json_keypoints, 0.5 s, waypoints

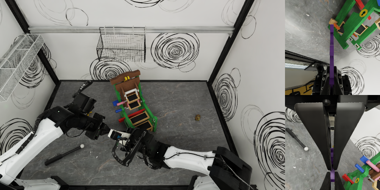R 221 61 207, 52 82 -24, 81 -38 44, 5. L 222 87 228, 14 -60 -79, 81 -38 44, 6. Camera -125 -53 897, 64 -1 -77, -1 -100 1
{"right": {"points": [159.1, -37.3, 235.3, 210.8, 66.2, 201.3, 231.2, 56.6, 212.3]}, "left": {"points": [205.2, 159.4, 322.0, 232.3, 82.1, 233.4, 211.5, 92.0, 222.2]}}

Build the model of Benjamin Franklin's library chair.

{"right": {"points": [159.1, -37.3, 235.3, 212.9, 65.2, 202.4, 229.2, 57.5, 211.2]}, "left": {"points": [205.9, 160.0, 323.0, 237.9, 80.3, 237.1, 207.4, 94.8, 220.6]}}
